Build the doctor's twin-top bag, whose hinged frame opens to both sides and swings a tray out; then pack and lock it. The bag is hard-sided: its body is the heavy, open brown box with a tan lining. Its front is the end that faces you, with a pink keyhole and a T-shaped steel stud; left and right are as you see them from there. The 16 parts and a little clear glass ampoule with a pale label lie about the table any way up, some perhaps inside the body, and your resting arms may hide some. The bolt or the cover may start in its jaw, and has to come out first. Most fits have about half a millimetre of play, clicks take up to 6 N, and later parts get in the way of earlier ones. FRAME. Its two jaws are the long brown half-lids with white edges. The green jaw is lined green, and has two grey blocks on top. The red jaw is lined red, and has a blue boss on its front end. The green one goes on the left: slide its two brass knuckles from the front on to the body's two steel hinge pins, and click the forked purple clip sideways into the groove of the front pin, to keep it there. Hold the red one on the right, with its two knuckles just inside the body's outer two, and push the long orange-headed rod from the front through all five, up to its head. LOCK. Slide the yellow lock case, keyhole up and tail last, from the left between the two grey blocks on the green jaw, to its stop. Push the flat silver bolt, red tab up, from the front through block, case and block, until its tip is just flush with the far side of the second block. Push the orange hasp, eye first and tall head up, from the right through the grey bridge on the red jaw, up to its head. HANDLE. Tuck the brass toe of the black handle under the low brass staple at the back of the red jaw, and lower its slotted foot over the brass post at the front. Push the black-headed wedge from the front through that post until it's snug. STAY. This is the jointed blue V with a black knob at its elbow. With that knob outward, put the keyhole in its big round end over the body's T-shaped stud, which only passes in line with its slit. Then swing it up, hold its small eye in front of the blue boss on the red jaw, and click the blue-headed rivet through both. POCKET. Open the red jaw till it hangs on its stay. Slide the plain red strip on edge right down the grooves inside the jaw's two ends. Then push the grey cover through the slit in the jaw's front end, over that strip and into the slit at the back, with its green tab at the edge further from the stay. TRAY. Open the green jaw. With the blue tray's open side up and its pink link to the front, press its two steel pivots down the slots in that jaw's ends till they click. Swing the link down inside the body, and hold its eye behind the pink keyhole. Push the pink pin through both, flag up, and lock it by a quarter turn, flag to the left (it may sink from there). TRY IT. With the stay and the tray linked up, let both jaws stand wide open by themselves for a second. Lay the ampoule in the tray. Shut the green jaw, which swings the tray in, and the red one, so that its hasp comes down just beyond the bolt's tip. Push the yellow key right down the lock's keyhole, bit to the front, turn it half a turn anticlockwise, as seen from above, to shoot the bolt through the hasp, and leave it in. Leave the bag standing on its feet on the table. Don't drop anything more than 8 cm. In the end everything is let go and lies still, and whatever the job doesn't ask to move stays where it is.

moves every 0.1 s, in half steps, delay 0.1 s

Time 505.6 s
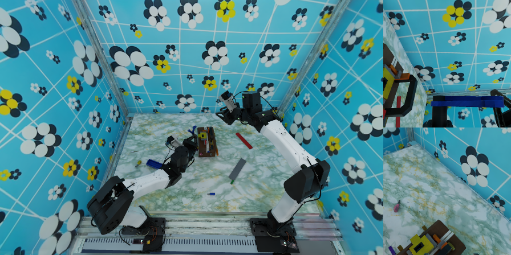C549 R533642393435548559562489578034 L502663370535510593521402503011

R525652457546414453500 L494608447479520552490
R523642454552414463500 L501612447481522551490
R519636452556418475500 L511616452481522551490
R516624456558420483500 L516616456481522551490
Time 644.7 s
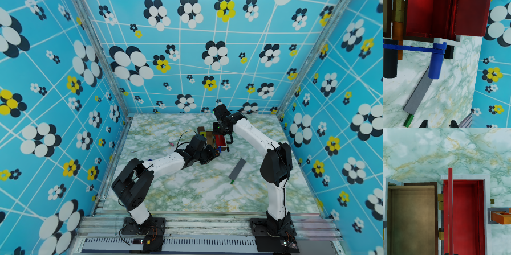C549 R539684396494588548600506502003 L533687357576556532557418509019

R501506497 L503494501
R501506497 L501494502
R501506497 L501494502
R501506497 L503494501
R501506497 L501494502
R501506497 L501494502
R501506497 L501494502
R501504497 L501494502
R501504497 L501494502
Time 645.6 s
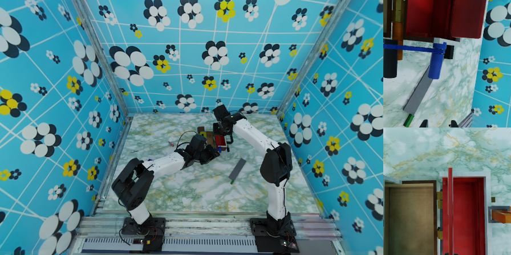C549 R539685395494588547600506502003 L533687357576556532557418509019

L501494502
L501496502
hold
hold
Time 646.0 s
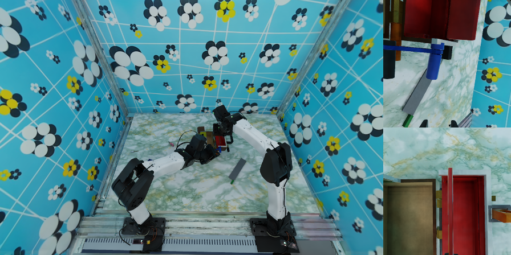C549 R539686395495588547600505502003 L533687357576556532557418509019

hold
R496502498
R492504496
R493504497
hold
R497496499
R497498499
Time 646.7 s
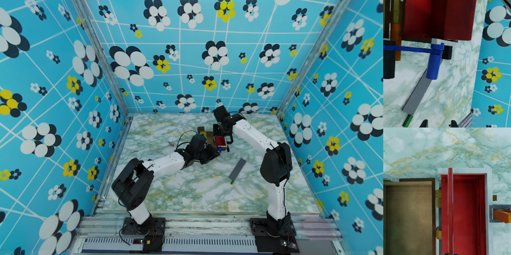C549 R539686395495588547600505502003 L533687357576556532557418509019

R497498499
R497498499
R497498499
R497498499
R497498499
R497498499
R497498499
R497498499
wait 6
R500502500
R501508502
R501510502
R502514499
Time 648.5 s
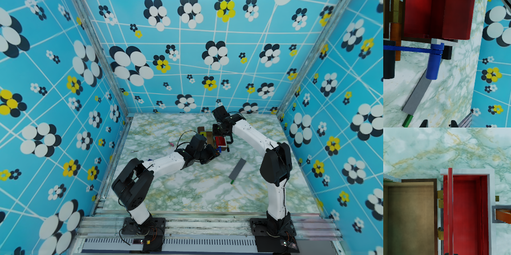C549 R538687395494588547600506502003 L533687357576556532556418509019

R502516499
R503518501
R501514502
R501508502
